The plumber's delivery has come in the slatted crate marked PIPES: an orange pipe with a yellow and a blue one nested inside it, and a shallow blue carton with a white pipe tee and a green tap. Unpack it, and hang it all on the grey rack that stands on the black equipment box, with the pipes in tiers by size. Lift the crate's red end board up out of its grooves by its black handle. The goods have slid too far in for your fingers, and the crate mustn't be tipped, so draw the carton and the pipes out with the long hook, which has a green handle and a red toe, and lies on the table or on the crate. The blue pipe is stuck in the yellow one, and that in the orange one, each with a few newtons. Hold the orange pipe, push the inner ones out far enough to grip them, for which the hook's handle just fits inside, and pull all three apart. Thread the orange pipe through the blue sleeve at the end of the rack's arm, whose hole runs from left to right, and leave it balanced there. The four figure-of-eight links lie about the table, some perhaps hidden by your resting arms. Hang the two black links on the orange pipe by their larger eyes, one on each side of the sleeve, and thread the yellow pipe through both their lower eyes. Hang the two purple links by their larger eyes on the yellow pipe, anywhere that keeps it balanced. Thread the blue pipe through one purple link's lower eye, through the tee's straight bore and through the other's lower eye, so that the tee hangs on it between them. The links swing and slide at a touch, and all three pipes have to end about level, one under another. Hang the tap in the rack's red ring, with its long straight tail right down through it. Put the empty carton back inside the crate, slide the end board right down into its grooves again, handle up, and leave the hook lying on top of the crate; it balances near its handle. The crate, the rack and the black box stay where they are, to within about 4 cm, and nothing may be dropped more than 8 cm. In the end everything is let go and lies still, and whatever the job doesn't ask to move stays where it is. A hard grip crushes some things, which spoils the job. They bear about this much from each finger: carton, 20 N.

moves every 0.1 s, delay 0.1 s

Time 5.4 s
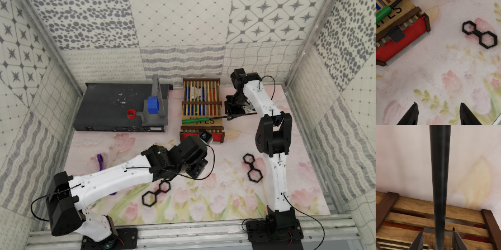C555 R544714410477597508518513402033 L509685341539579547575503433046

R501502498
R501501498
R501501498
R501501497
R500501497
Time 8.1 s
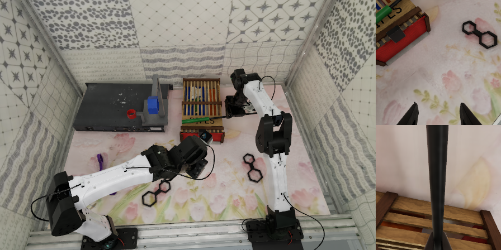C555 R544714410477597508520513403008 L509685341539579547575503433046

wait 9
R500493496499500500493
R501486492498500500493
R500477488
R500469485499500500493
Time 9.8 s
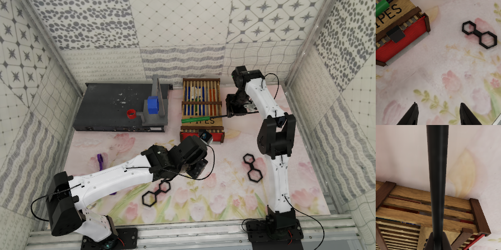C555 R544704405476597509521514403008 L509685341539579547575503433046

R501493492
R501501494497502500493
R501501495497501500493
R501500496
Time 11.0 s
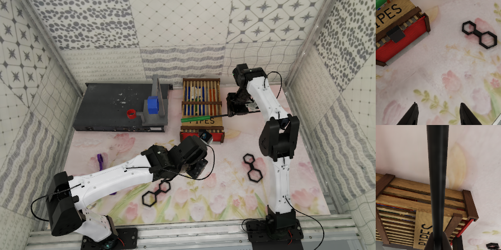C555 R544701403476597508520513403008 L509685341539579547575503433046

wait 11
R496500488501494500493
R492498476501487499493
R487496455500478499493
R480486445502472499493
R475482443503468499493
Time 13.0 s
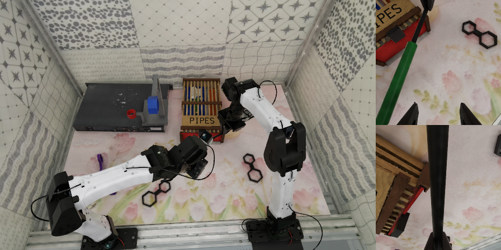C555 R533700378478597494558508419008 L509685341539579547575503433046

R483497462498476498493
R492496474499484499493
R500496482499491499493
R505496488499495499493
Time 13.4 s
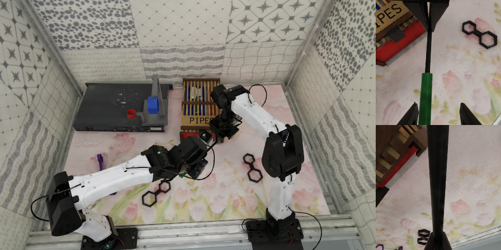C555 R526701369481597489575507434008 L509685341539579547575503433046

R505496489499497499493
R505496490
R505496490
R504496492
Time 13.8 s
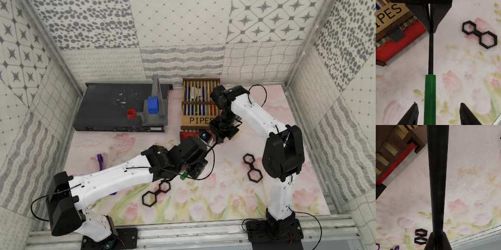C555 R527701368481598488576507435008 L509685341539579547575503433046

R503497494
R501499497
hold
hold
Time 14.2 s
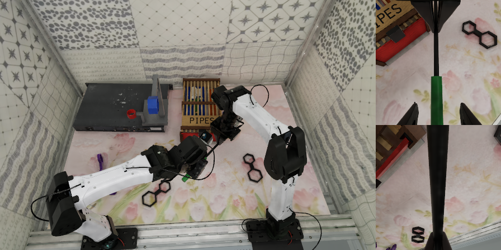C555 R528700366482598488577506436008 L509685341539579547575503433046

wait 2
L506504507501499499494
L511509512501499498494
L514511515
L512514513
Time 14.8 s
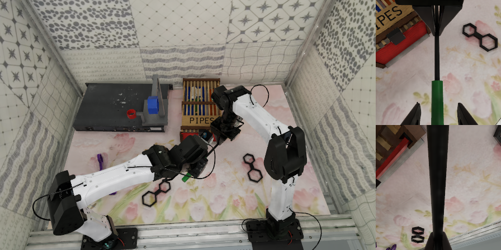C555 R528700366482598488577506436008 L510687344539579548576503435041

L509513509
L507510507
L506509506501501500500
L506509505
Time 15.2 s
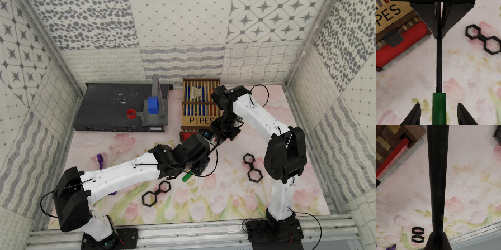C555 R528700366482598488577506436008 L512690346539579548576502435041

L505510503500501501500
L503511503
L503511503
L502509502
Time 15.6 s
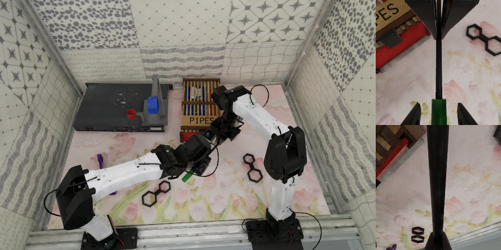C555 R528700366482598488577506436008 L513693347539579548576502435041

L502506502
L502503501
L502503501
L502503501
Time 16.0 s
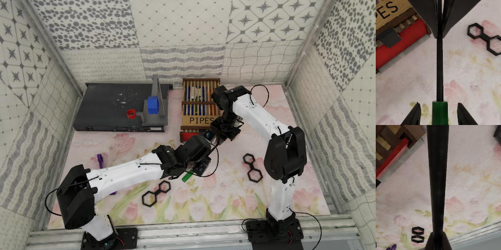C555 R528700366482598488577506436008 L513694348539579548576502435041

L501503500
L501503500
hold
L500501500500500501460
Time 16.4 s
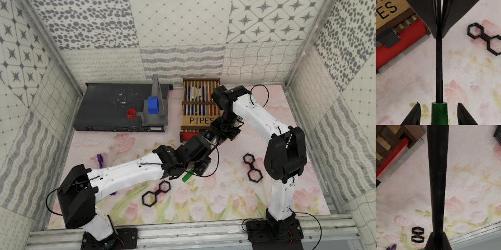C555 R528700366482598488577506436008 L513694348539579548575503434041

L500501500500500501460
L500500500500500501482
L500500500500499501484
L500500500500499501484
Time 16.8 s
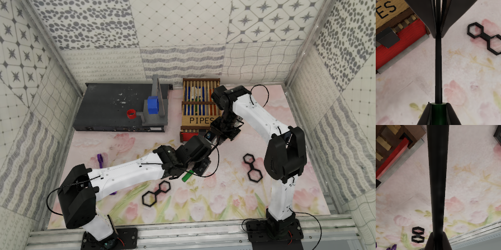C555 R528700367482598488576506436008 L513694348539579548575503434017

L500499500500499501484
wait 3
L498499501
L498500501
hold
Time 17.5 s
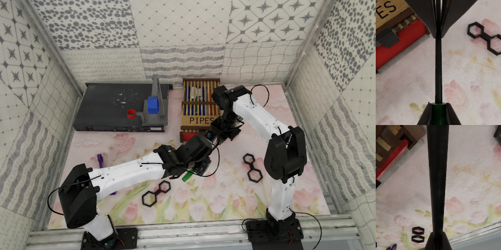C555 R528700367482597487576506436008 L513694348538579547575503434017

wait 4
R500500499500500500529
R500500499500500500529
R501500500500500500522
R501501500 L504493501501501496490
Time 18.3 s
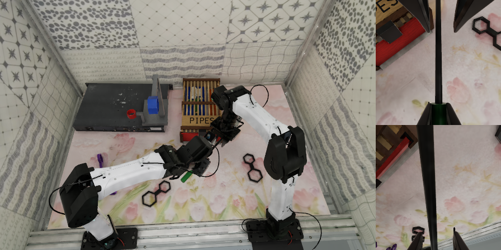C555 R527700367482597487576506436035 L512697348534581547576506436017

R502501500 L506490501501502495490
L506491501501502495490
L507491500501502495490
L506491500501502496490
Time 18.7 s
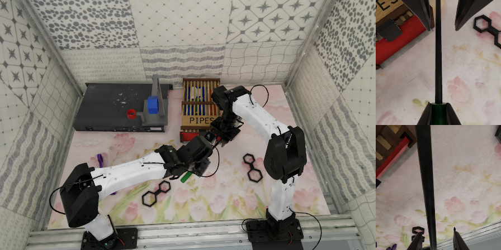C555 R527700366482597487577506436035 L512696348535581547576505436017

L504492499501502496490
L503494499
L501494499
L499497499
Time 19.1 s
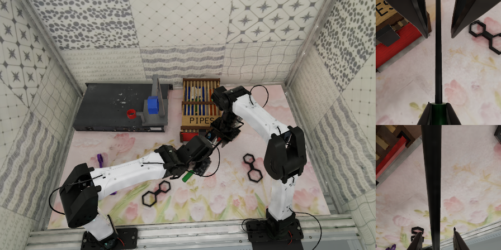C555 R527700366482597487577505436035 L514695348538580547576503435017

hold
L498503500
L498504499
L498504500
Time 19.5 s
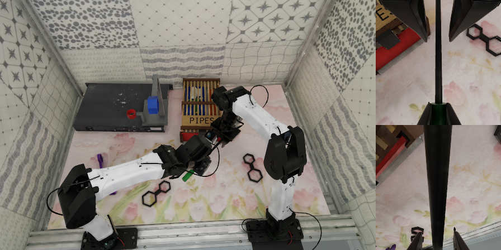C555 R527700366482597487577505436035 L514694348539579548575502434017

L498503500
L499502500
hold
hold
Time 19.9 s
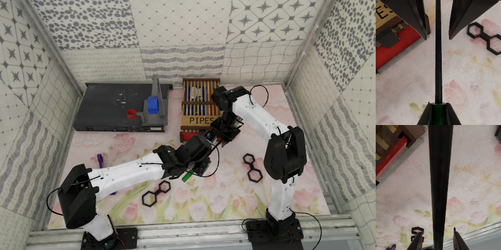C555 R527700366482597487577506436035 L513694348539579548575503434017

hold
R501493499500500499500 L499508501501497499490
R503488499500499497500 L498516501502496497490
R500482508507493494505 L496529486501491498490
R495478518515488492505 L496534473501486498490
R487484524521482489509 L505524453501482498490
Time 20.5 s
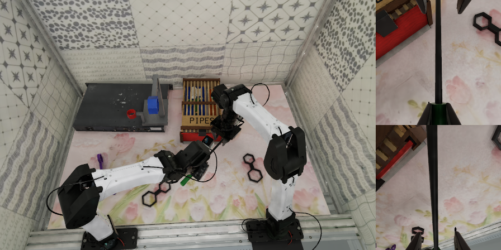C555 R528697368484598491578507438038 L511703345535580548577504437017

R482491527524478487506 L513514439502479497490
R480495531526476487508 L517508435503477497490
R479496536528476487506 L512514436502474500490
R480497537529477488508 L506516441502471503490
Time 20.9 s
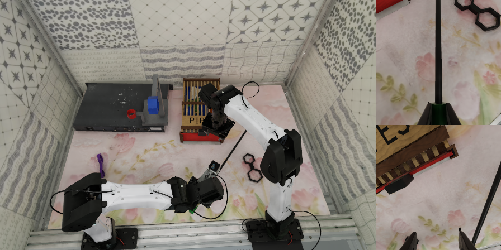C555 R520694373494599513592510463050 L519709319532580551584501446017

R480499535530477488505 L500514443503468504490
R481502530528477488507 L498511444505466505490
R480498528528478489505 L496509444507466506490
R483497522524481491506 L497511452507467506490
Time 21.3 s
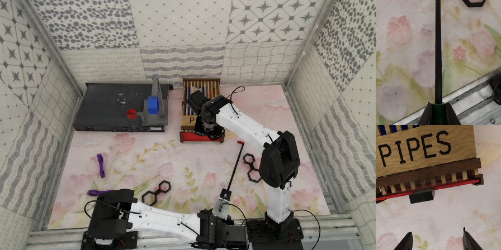C555 R514698378500594533599504489058 L528712295520582554595498467017

R486498516520485493500 L497512460508469506490
R491495513514491496500 L492512483508473506490
R493491512511495499500 L488511499509478507490
R494488512508498501500 L480507512509485509490
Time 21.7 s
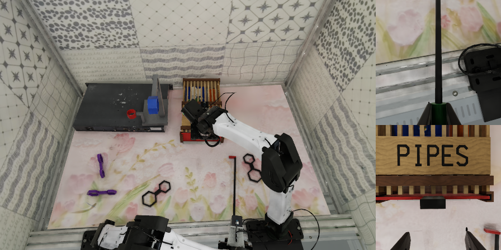C555 R512701379501590543600498501061 L535716281511583555599494488017

R496490509507499501500 L480503514509491510490
R497491507505500501500 L481502514508495510490
R497491506505500501500 L483503513508497510490
R497493504504500501500 L484504511508498510490
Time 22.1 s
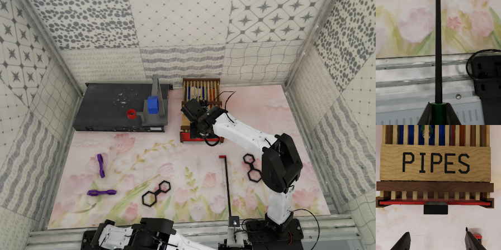C555 R511700380500589546600498503061 L534716282506583556600495498017

R497494503503500501500 L485504510508499510490
R498496501 L486503510508499509490
L487501508506500508490
L490497506504500506490
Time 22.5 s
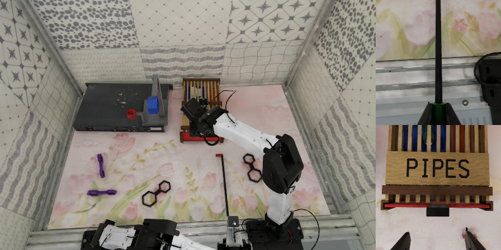C555 R511698381500587549600499503061 L532718283500580560600501499017

L493496504503500503490
L496497502
L498500501
hold
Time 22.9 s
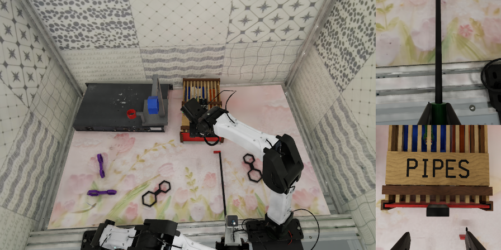C555 R511698381500587549600499503061 L530717284498579562600503500017

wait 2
R498505505501501501500
R497510510502501502500
R497519512501502502494
R500527512500502501494
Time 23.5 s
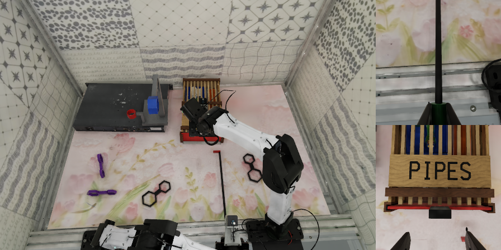C555 R509698382497586551600501503060 L530717284498579562600503500017

R502531511498502499495
R503533509497502498500
R504532508497502498500
R506530506496502498500
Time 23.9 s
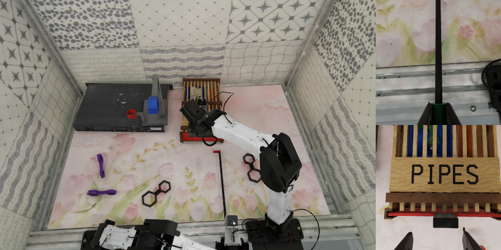C555 R508701384497585552600502502056 L530717284498579562600503500017

R506527506496501498500
R505524506496501498500
R506525504496501498500
R506527503496501497500
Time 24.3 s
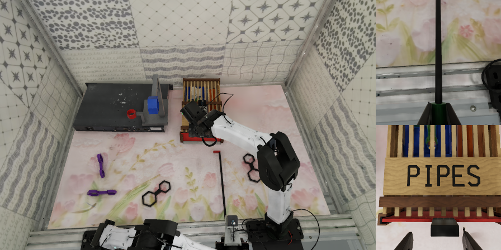C555 R509704385498585552600502501055 L530717284498579562600503500017

R506528503495501497500
R506526503495501497500
R506523502496500497500
R505519502496500498500
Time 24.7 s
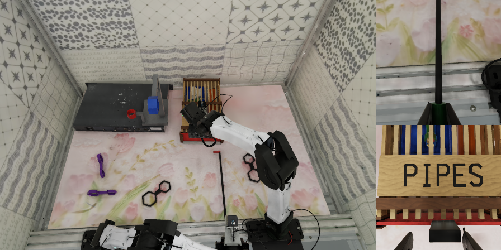C555 R509707386498586551600501501055 L530717284498579562600503500017

R505518501496500498500
R505517501496501498500
R505517501496501498500
R504516501497501498500
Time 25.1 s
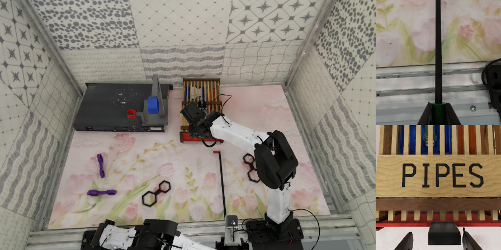C555 R510708386499586551600500501055 L530717284498579562600503500017

R502511500
R501506499
hold
hold
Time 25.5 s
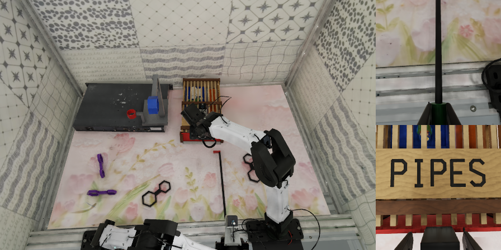C555 R510711386501587549600499500055 L530717284498579562600503500017

hold
R500499499499499501460
R500499499499499501460
R500499499500500501463
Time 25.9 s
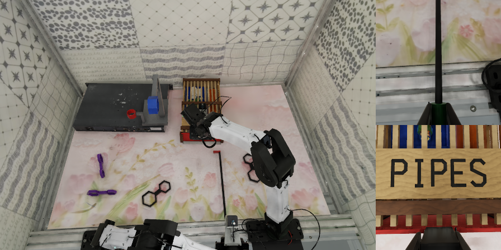C555 R511711387501587549600499500034 L530717284498579562600503500017

R498499499500499501467
R498499499500499501467
R498499499500499501467
R498499499
R498499499
R498499499
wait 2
R502492497499500499490
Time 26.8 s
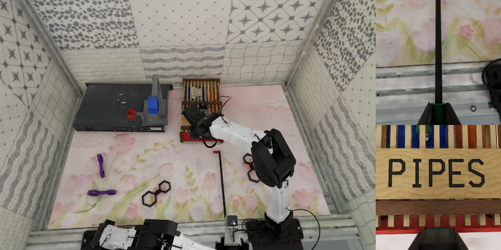C555 R511711386501587549600499501034 L530717284498579562600503500017

R504486494497500498490
R505474494497500498490
R504462494497500498490
R504454494497500498490
R504450494
R501448495500495499490
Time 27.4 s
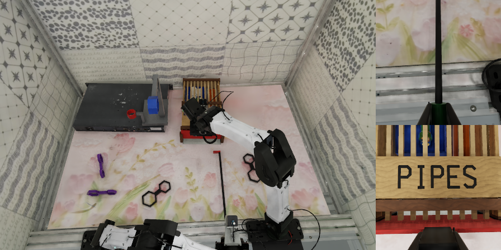C555 R511704387501588547600499501034 L530717284498579562600503500017

R498447496501490500490
R509453485502472500490
R520455474504454501490
R537463467503438499490
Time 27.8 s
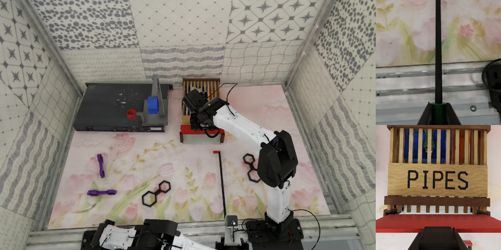C555 R512695385495589545600500510034 L530717284498579562600503500017

R546471471503432498490
R551487493502433498490
R553504502499433496490
R552512506496435495490
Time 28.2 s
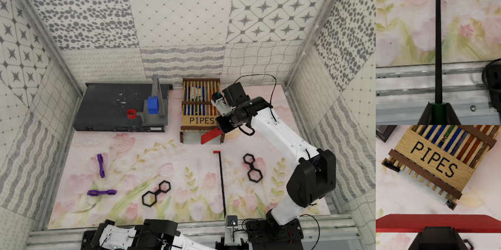C555 R535687379470590533575500567034 L530717284498579562600503500017

R551512509494437494490
R535514516493441492490
R522520519491445488490
R498529523491453485490
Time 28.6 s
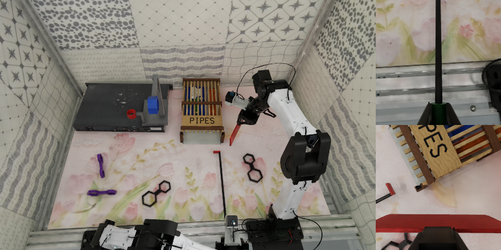C555 R551693390467594513531498595034 L530717284498579562600503500017

R482535524491460483490
R474535517494473486490
R472531511496483490490
R480525499496492494490
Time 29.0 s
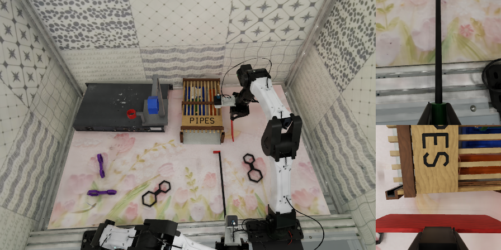C555 R544704399475597501500499600034 L530717284498579562600503500017

R485521498497497496490
R491517497497499497490
R494517494496500497490
R498512495496501497490
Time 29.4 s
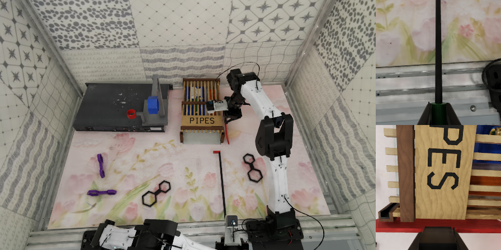C555 R538709399477597500494499600034 L530717284498579562600503500017

R500509495496501497490
R501506495496502497490
R501506495496502497490
R501506495496502497490
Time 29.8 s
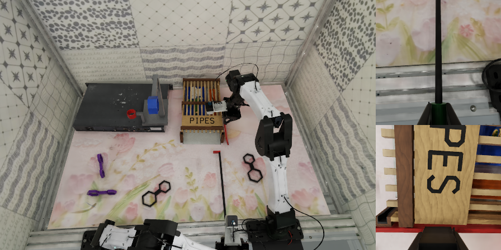C555 R538710400477597500494499600034 L530717284498579562600503500017

R501506494496501497490
R501506494496501498490
R501505494496501498490
R501502496497501499490
